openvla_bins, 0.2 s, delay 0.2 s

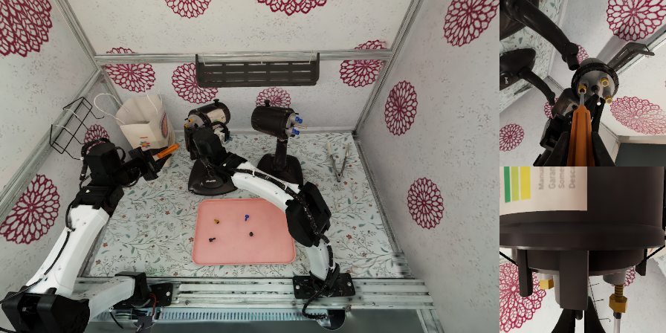R -207 -115 796, -58 -55 60, -9 77 63, 7. L -267 -44 751, 55 -48 68, -40 -87 -28, 20. Camera 894, -3 -61 -79

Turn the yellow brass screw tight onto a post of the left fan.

128 128 128 128 128 128 0 129 127 128 128 128 128 0
